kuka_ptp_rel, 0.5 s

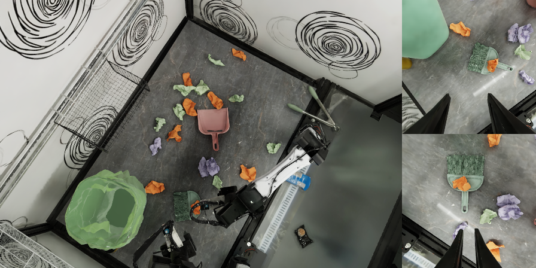R joints 70 119 102 -57 12 30, 192 121 127, 29 19 -94, 62 -79 4, 19. L joints 16 74 60 -60 21 49, 266 320 164, 33 -28 -90, -59 -81 4, 64. Camera 282 127 1224, 10 -17 -98, -86 -51 0

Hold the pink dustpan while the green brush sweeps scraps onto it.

R: PTP_REL {A1 3.60, A2 -3.61, A3 -25.08, A4 36.42, A5 11.25, A6 -1.70}
R: GRIP(50.8)
L: GRIP(63.5)
